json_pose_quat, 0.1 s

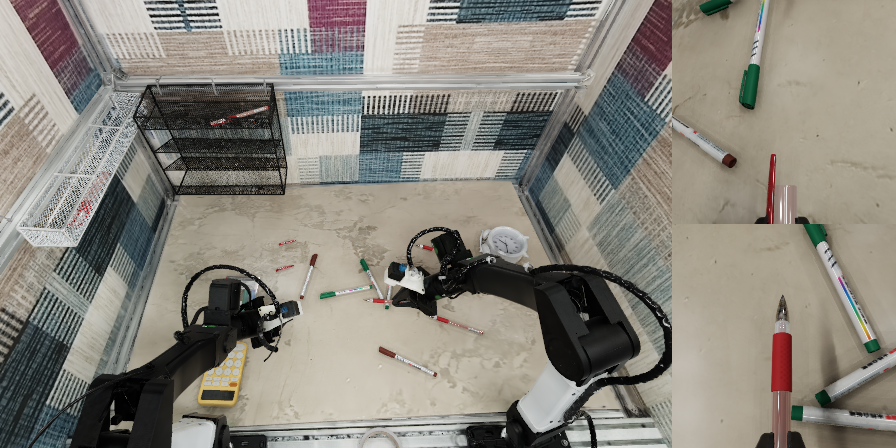R 303 -97 60, 7 71 -70, 99 -15 -6, 8. L 269 174 65, 43 -64 -64, -90 -25 -36, 13. Camera -113 56 880, 63 -1 -78, -3 -100 -1
{"right": {"position": [0.303, -0.097, 0.060], "rotation": [0.271, -0.709, -0.591, -0.274], "gripper": 0.008}, "left": {"position": [0.269, 0.174, 0.065], "rotation": [0.105, 0.673, -0.603, 0.414], "gripper": 0.013}}

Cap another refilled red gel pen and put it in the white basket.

{"right": {"position": [0.295, -0.062, 0.080], "rotation": [0.271, -0.686, -0.606, -0.297], "gripper": 0.000}, "left": {"position": [0.264, 0.162, 0.078], "rotation": [0.095, 0.603, -0.646, 0.457], "gripper": 0.000}}
